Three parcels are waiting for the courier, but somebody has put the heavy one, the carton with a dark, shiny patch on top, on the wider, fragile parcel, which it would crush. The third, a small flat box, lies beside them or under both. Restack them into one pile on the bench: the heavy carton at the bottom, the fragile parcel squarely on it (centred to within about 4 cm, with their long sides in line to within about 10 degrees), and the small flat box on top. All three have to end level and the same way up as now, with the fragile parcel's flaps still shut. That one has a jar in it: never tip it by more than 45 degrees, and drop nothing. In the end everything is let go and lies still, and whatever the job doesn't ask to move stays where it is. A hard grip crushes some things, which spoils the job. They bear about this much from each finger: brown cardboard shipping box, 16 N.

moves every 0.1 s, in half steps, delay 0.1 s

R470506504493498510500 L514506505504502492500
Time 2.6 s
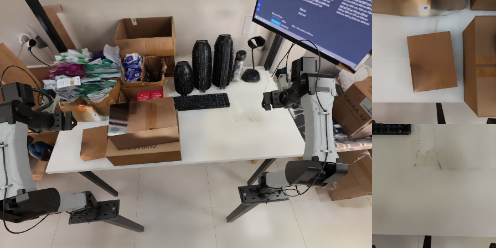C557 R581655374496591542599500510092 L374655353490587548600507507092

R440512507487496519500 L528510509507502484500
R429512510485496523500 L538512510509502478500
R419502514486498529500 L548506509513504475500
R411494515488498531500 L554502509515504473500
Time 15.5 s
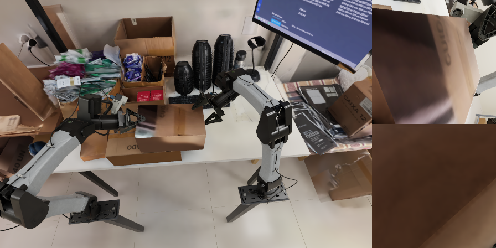C557 R504666367420538455554579472093 L451660359581548533557423472093

R497428484500502540500 L582466458493534490500
R497422484500504542500 L580472458490532491500
R497424486500506544500 L582472458488530493500
R495426488498508546500 L582472462486530493500
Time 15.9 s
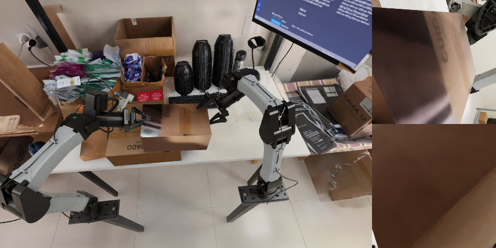C557 R508666368418538457552580472093 L456659359581551529559424472093

R495430490496508546500 L582474462484528495500
R492432494495510548500 L582476462484528497500
R492434496495510548500 L582478462484526499500
R494434496493512548500 L582482464484524499500
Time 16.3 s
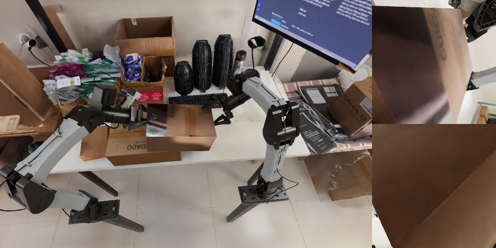C557 R513668368415535460549581468093 L462657358578558524562426474093

R492438500496514546500 L582488466484522499500
R492442502494514544500 L582492468484522499500
R492444504492516542500 L582496466484522501500
R492446508492516542500 L582502466486520501500
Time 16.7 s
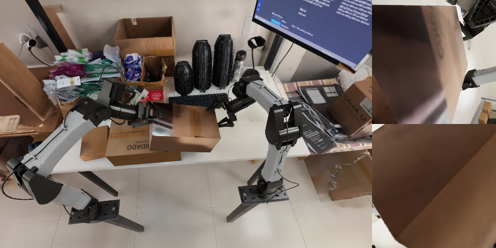C557 R518672369413532463545582464093 L468655358575563520566429476093

R494448508490516540500 L580504466488520501500
R493448510492516538500 L578508466488518503500
R493452512492518538500 L578510466488518503500
R493456514492518536500 L578512466490518501500
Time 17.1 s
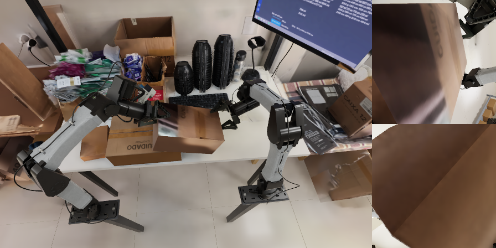C557 R522676369411530466543581460093 L474655358571568517570433476093

R493456514492518534500 L576514466492518502500
R493458518494520534500 L574516466492518504500
R493460516492520534500 L574518466494518506500
R493458516492520534500 L574520466494520506500
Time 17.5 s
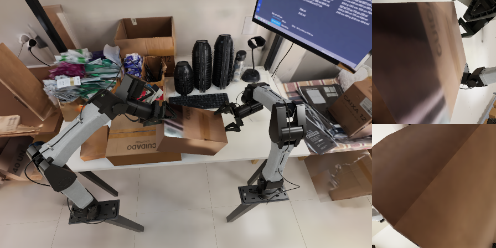C557 R527680369410529469541580456093 L481656357567572516574437474093

R493456518494520534500 L574524466494520506500
R493458520496522534500 L574524466496522506500
R493460520496522534500 L574526466496522506500
R493460522496524534500 L574526466496522506500
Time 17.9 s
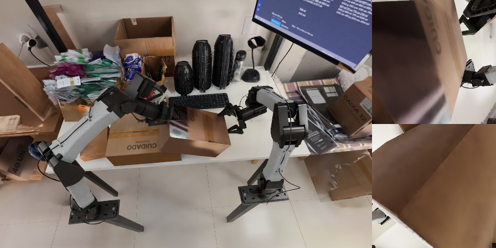C557 R531683368408528472539580455093 L486657356563576514577442471093

R493458524498524534500 L572530466496522506500
R495458524498526534500 L574530466496522504500
R495458524498526534500 L572532466494522504500
R495458526498526534500 L570534466494520506500
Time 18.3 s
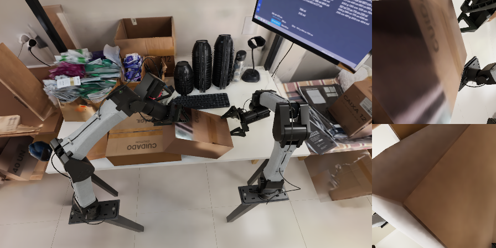C557 R535687368407528476536581453093 L491658355560579512578446468093

R495456526500526534500 L570536466492518506500
R497458528500526532500 L570538466492518504500
R496458530498528532500 L572540464492516502500
R496458532496528534500 L572540464490516501500
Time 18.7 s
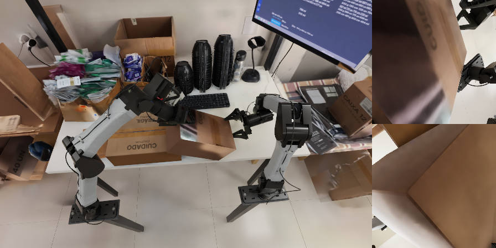C557 R538690368406528480534581453093 L495660354557581511579449466093

R496454530494528534500 L574540464490514501500
R496454532494530536500 L576540466488512499500
R496458534492530536500 L576542464488512495500
R494458538492532536500 L576540460486512493500
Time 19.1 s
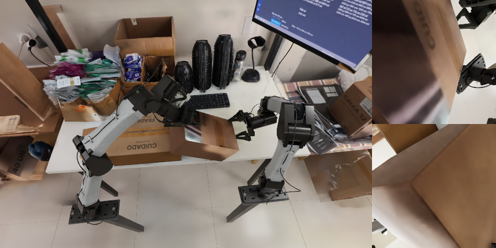C557 R543693368405529484533582453093 L500662354556582510579450465093

R494458540490532536500 L578540456486512493500
R496462540490532534500 L583544452484512491500
R502464540490530530500 L589538451485512487500
R504466540491528528500 L593536447483514485500
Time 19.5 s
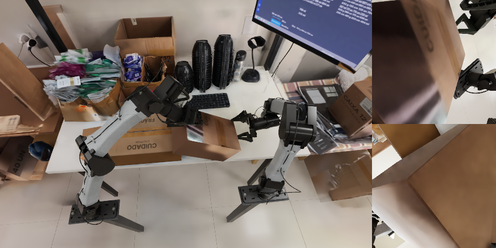C557 R547693370404526491527582450093 L504661356558580514579448467093

R508464536493526524500 L591540443481512487500
R510464535493524522500 L591542443479512487500
R512466531491522518500 L589544445477512487500
R512468529491520516500 L585550446474510491500
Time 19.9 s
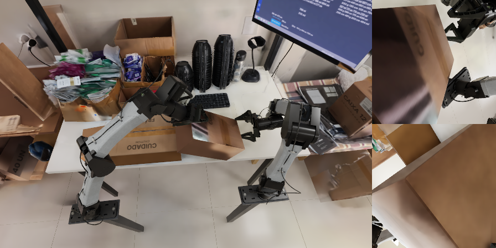C557 R551694371404527497524582448093 L509658356563576517576443470093

R513472527491516514500 L581566446470510494500
R515476527493512510500 L581580448468508498500
R507482524498502504500 L577576448468508496500
R501492522500494498500 L555580451468504502500
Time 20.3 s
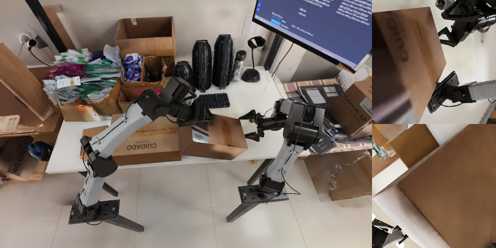C557 R555693372404528499524579444093 L518661353568572511572436474093

R503506520505486488500 L525584479472494506500
R505520516507478482500 L514598495473488513500
R509530511507470476500 L508598494473486517500
R512538505505466472500 L504606494473484523500
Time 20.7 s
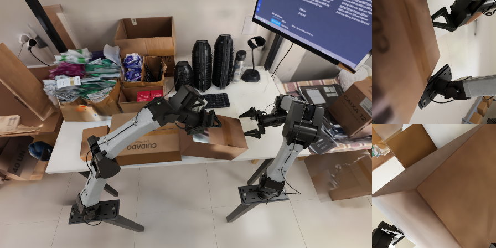C557 R556693374406534492533579449093 L522665351570571507571432480092

R512534505507466472500 L506610496471482524500
R512530503507468472500 L510616499471482524500
R508520502509472476500 L512626503469480526500
R504514502511476481500 L512634507466478528500
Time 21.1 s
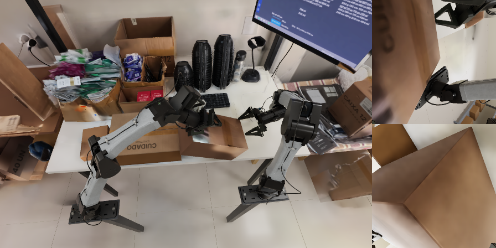C557 R558696374413546482549577458093 L523666352570571507571431488092

R500510502509480484500 L508646506466478530500
R498508504507486490500 L504642504470482530500
R498504506506488492500 L500652504470482532500
R498502508504492494500 L500650504472486533500
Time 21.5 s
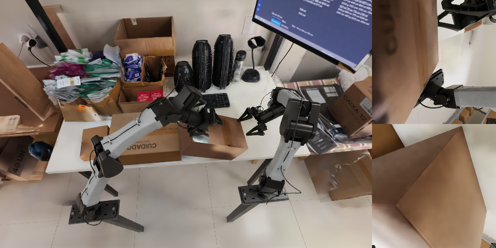C557 R558697372418552476557574465093 L524667353570571507572430499092

R495500510504494496500 L500648502474488533500
R496500508502496498500 L498648502476492533500
R495500510 L498646500478492531500
R498502508 L498646500480494531500
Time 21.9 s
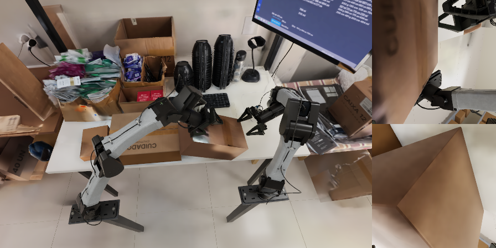C557 R558697373419554475559574467093 L524667353570571507571430502092

R498502504 L496648500478494533500
R500504502 L494648498478494535500
R500506500 L494646498478494533500
R500504500 L496644500480494533500
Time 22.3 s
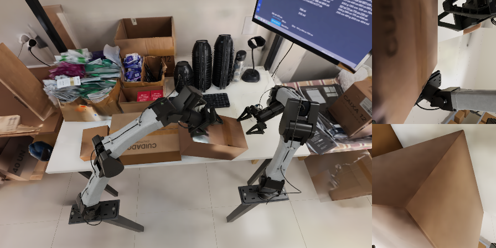C557 R557697373420554475559574468093 L524668353570571507571430502092

L496644498480494533500
L496644500480494533500
L496644500480494533500
L496644500480494533500
L500500500500500500500
hold
L498508500
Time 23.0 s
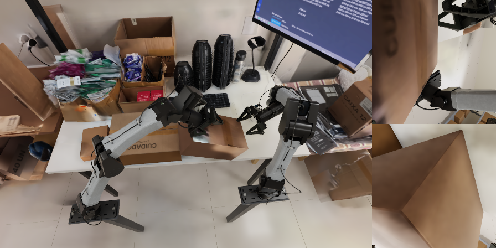C557 R557697373420554475559574468093 L524667353570571507571430502092

L498512500
L498512500
R524498501504510502460 L492486500502494502500
R550496505508522502460 L488462499508490502500
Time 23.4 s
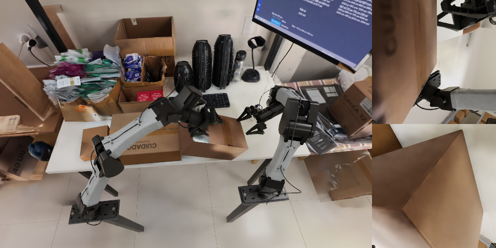C557 R558697373419554475559574468072 L524667353570571507571430502092

R562508499514528505460 L470448498510488505500
R560520493520530507460 L458438500512486505500
R537534482528522509460 L442452497512486509500
R521542479536516510477 L432448500514486507500
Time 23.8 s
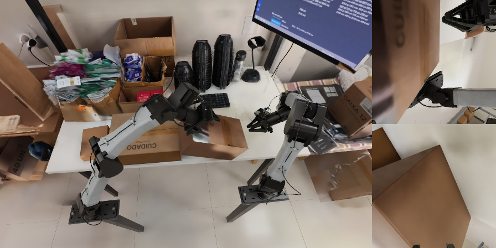C557 R568703374416554491553577464004 L518661353566574512574433504092

R499550474537508512500 L426470506511486513500
R484554471539504512500 L423504514507486522500
R465546472539496512500 L439550525503486528500
R453536471537490512500 L452576530498488532500
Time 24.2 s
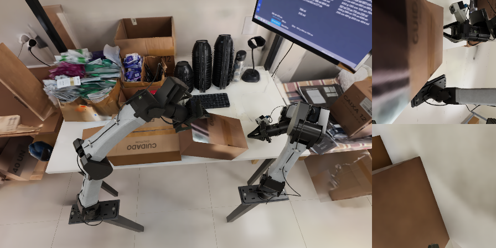C557 R567715369414551501549584478000 L507656354561577519578437505092

R465514482528494509500 L469564522497492526500
R459506486522490509500 L477560521499494522500
R458504490518488509500 L487566523499494522500
R455506488516486509500 L489576525497494524500
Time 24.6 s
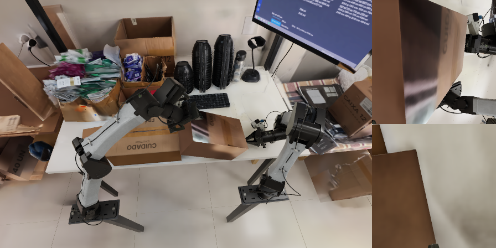C557 R561719367413549501548587492000 L502661356553582521583444507092

R469504488512490507500 L493576522495496522500
R473504489508492506500 L497572520495496520500
R475502489506492506500 L497564514495496516500
R473504487504492506500 L497560512495496516500
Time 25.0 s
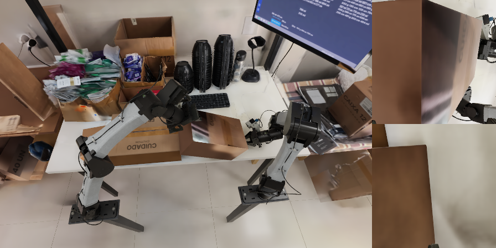C557 R557720366412548498548588500000 L500666358548586520586450509092

R475504489504494506500 L497562512495496516500
R477504489502496506500 L497566512495496518500
R479502489502496508500 L497570512493496518500
R479502489500496508500 L497572512493496518500
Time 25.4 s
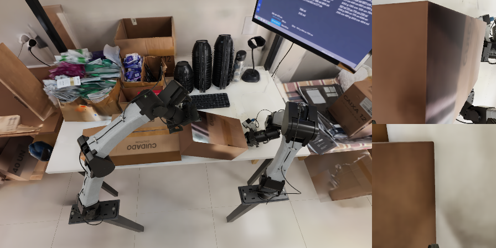C557 R554720365412548495547588503000 L500668358546586520587451510092

R482502491502496506500 L497566510493496518500
R486500493 L496560508495496516500
R492498494 L498554508495496514500
R494498496 L498546508497498512500
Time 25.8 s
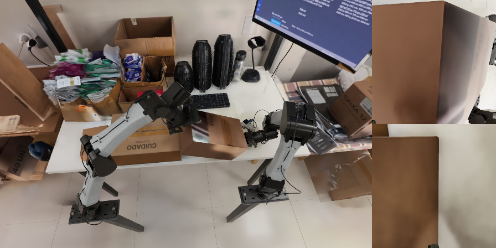C557 R552721364412547492547588505000 L500671359543588519588454511092

R494498496 L498546508497498510500
R494498496 L500546508495498510500
R494498494 L498540504495498510500
R496498496 L498524504498498506500
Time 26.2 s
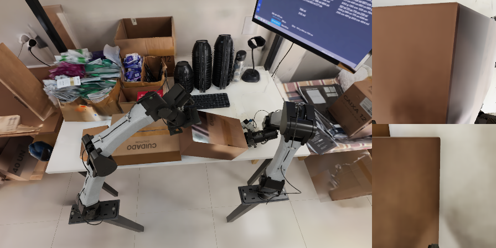C557 R552721364411546493545589505000 L500675359541589518589457511092

L498512502
L498506500
hold
hold
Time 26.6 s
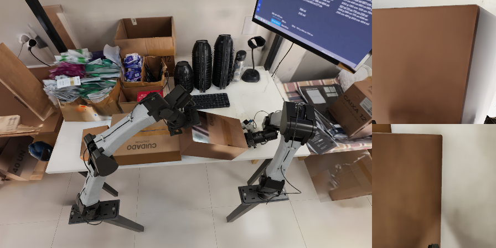C557 R552721364411545493545589505000 L499677359539590518590459512092

hold
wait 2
R496502502 L504504508500498500500
R492502504 L505510514500496500500
R484496501498494502500 L515512513500500498500
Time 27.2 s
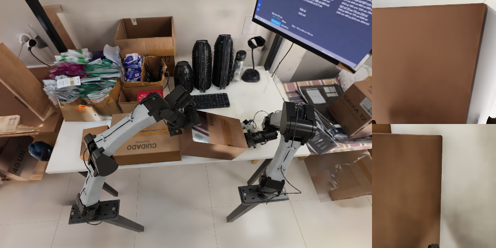C557 R551721364411545493545589506000 L499678360538591518590459512092

R478488499496488504500 L526510507500506494500
R472478505497490510500 L541506490497514490500
R469472516501492516500 L550508473493522486500
R469464520503500522500 L558504459491528481500
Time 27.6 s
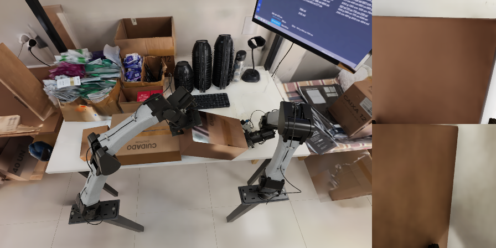C557 R548720362412545487544589507000 L501681361539590518590459511092

R467454526505504528500 L571504448489532477500
R472454529505508526500 L571500452493530478500
R480454531505508526500 L573496452497530478500
R488454533505512524500 L581500452499528478500
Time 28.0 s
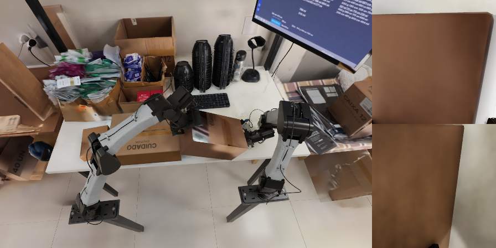C557 R548720362412545485544589508000 L502681361541590517590458508093

R496456536507516524500 L591502451499526478500
R500454534505518524500 L593498447497524476500
R502454534505518524500 L595488439493522474500
R506456534505518524500 L598480433492522470500
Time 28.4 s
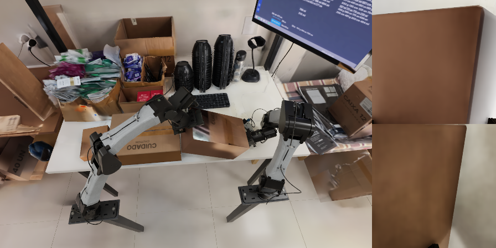C557 R552720364412546488545589507000 L504683365541588522590457506093

R506456534503520524500 L596476427490520465500
R508458532501520522500 L594476425490518463500
R506458530499522522500 L588474419488516463500
R503460526497520522500 L589458411486516459500
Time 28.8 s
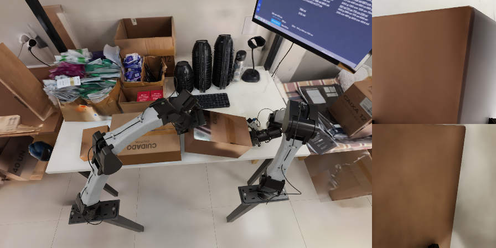C557 R558720365412547492547588504000 L506687368542587525589455508093

R501462524495520522500 L589448409486514457500
R491464524495516522500 L587434405488518459500
R481464521497512522500 L587418403490524461500
R477466519497510522500 L589402405492528460500
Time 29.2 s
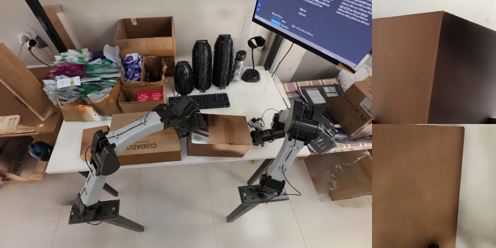C557 R561719366412548496548588501000 L506695368540588526588455516093

R477466519497510522500 L591392409494528458500
R475466519497510522500 L589392411494528458500
R475466519497510524500 L589392413494530458500
R475466519497512524500 L589392413496530458500
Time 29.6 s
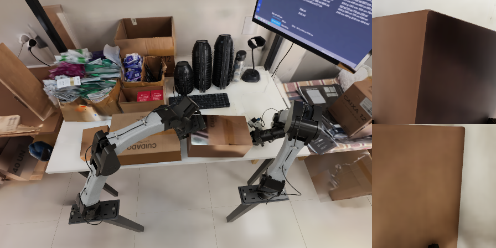C557 R561719366412548496548588501000 L506695367540588526588455516093

R475466519497510522500 L589392413496530458500
R475466519499510522500 L589392413496530458500
R475466519499512522500 L589392413496530458500
R475466519497512522500 L589392413496530458500
R475466517497510524500 L589392413496530458500
R475466519499510522500 L589392413496530458500
R500500500500500500500 L500500500500500500500
hold
L510492497
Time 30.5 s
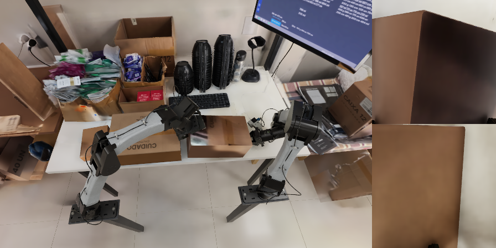C557 R561719366412548496548588501000 L504697368537589526589458518093

L531472490501506486500
L533472484501508486500
L531472484501508488500
L531472484501508488500
R520478503498510500500 L548470470499522484500
R544460506498522500500 L566470457497538478500
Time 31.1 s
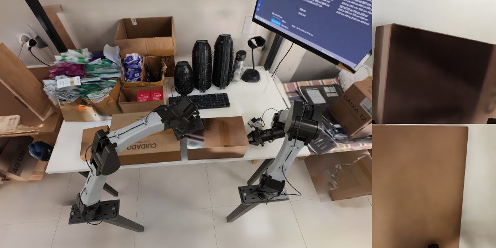C557 R561719366412547496547588500000 L503698369536590526589459519093

R558440509498526496500 L577464444495546474500
R565430517502528492500 L584460432494550472500
R557426521501524488500 L574464434495546476500
R553426523501520486500 L565468441497542480500
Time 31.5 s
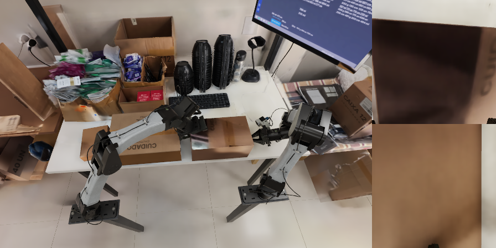C557 R568711367412546505546588492000 L509697365545587520588453506093

R543424520497516484500 L561470451499538482500
R537426518495512484500 L558472457501534484500
R527428515495510484500 L554478465501522486500
R521430515493508484500 L550482469501512486500
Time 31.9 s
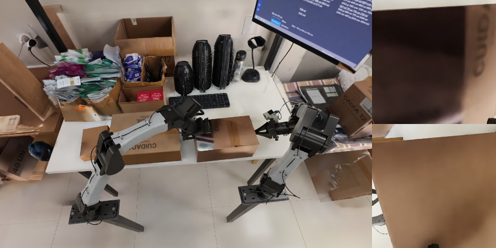C557 R573698370415551510550586487000 L515695362551585514586449496093

R511430513493506482500 L552484469501510486500
R505432512493504482500 L552488469503510486500
R497438510495500482500 L550488471503510486500
R497448510495500480500 L545490474505510488500
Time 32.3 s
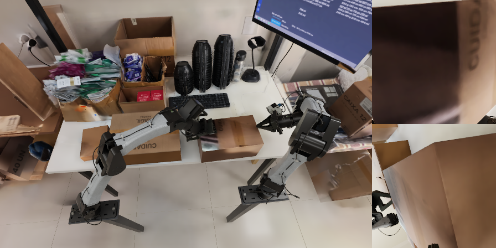C557 R573689371417555510553583484000 L520694361555582515583445493093

R496456508495498480540 L541490478505508490500
R492458506495498480540 L539488482507508490500
R488460505497498480540 L541490484507508490500
R488462503499498478540 L543488484509506490500
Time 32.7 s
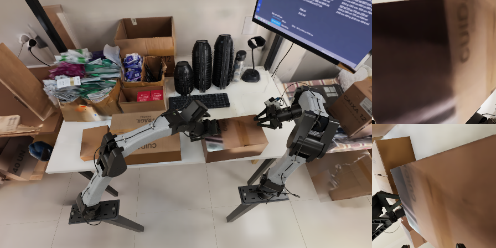C557 R569682372420560505558580484048 L525692360560578517580441489093

R486464503501498478540 L543490484506506492500
R486466503501498478524 L543490484506506492500
R486470503501498480509 L543490484506506494500
R486472503501498482500 L541492486504504494500
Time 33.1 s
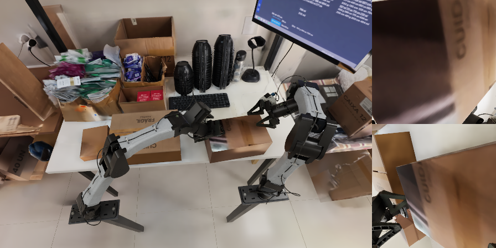C557 R564678373423564502563576487090 L529692359562576518578439487093

R486474503501498482500 L541492486504504496500
R488476505501498482500 L537492488
R486476505501498482500 L533492490
R484476503503498482500 L529492490500502498500
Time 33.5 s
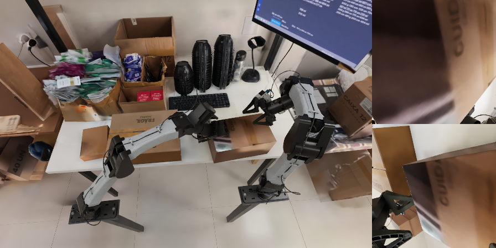C557 R559676373426567498567573490091 L534692358563576518578439486093

R482478503501498484500 L523494491
R482478505501498484500 L518494493
R482478507501500484500 L502498504502498502500
R486482507501500484500 L489500515504494506500
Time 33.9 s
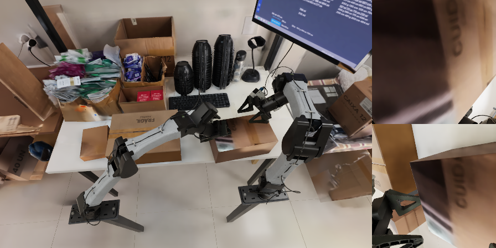C557 R553674372429570493571570493091 L536691359563576518578439486093

R490486507501502484500 L481500523504492508500
R500488508503504486500 L481502523504492506500
R504490508503504488500 L475508525506492508500
R503490510503504488500 L469516522503490510500
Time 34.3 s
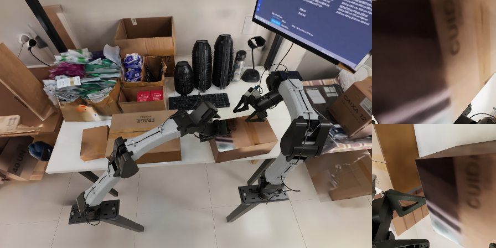C557 R549673372431572490573568494091 L535690358563576518578439486093

R501490510503502488500 L465518522503490510500
R501490510503502490500 L461510522503490510500
R503492512503504490500 L457492526506490508500
R503494512503504490500 L454474528508488506500
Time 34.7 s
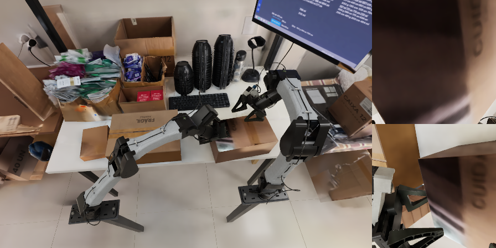C557 R548672372432573490573568495091 L534697358560579516580442488093

R503496512501504488500 L452468532510488505500
R505496512501504490500 L456468532510488505500
R509496513503504490500 L460472530508490504500
R513498513503504490500 L464478528508490504500
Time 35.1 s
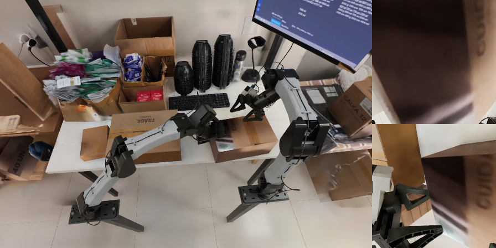C557 R546671372433573489574567496091 L532696359559579518581442488093

R513500513503504490500 L467480526508490504500
R511498513502504492500 L467478526508490504500
R511498513502504492500 L467474526508490504500
R509500511500504492500 L473476523506492504500
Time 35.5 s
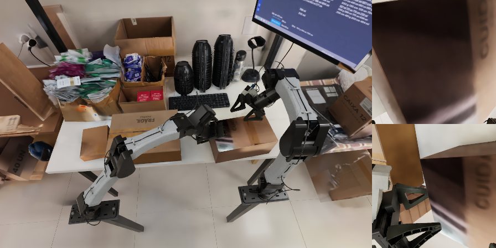C557 R547671372434575490575566496091 L530695360558579520581443489093

R508504506498504494500 L481484515504496502500
R506504504 L492500506
R504502502 L498506498
L502506496
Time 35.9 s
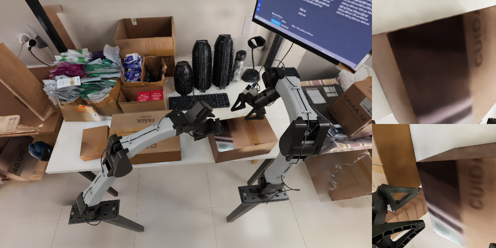C557 R548672373436576491577564495091 L528693363557579523582444490093

L502502498
hold
L504500498
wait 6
R484502501502496502500 L478482499
R470502500502492502500 L454466502498504502500
R460504500500492502500 L432452502
